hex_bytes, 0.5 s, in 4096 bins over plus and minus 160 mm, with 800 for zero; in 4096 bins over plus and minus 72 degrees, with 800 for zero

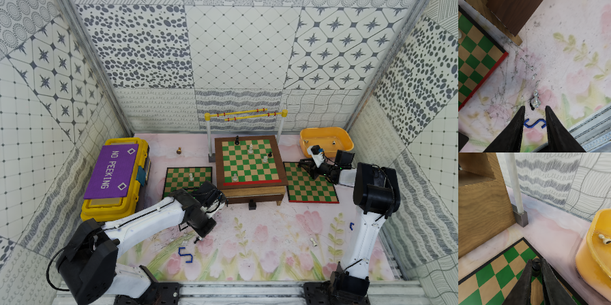R 347 839 622, -67 39 63, 69 1 73, 12. L -81 796 305, 13 98 14, 72 0 -69, 29. Camera 879, 1 78 63, 100 -1 0

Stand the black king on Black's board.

7B07F08107FB7FF812FFF7FC7FC8047FC801804A4A
